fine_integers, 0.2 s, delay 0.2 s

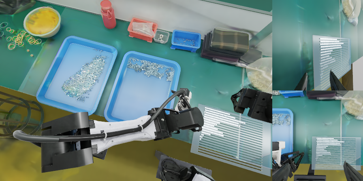R 277 -270 298, 45 1 -89, 2 -100 0, 92. L 239 -177 95, 43 -58 -69, -3 -77 63, 38. Camera 94 17 700, 29 9 -95, 29 -96 0
27722,-27003,29816,-30545,-316,-7246,9180,23869,-17664,9543,23966,1641,5592,3756

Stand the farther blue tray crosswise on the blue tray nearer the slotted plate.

28910,-25847,29487,-30483,-2005,-7242,9180,24287,-12612,9867,24275,1612,5847,3832
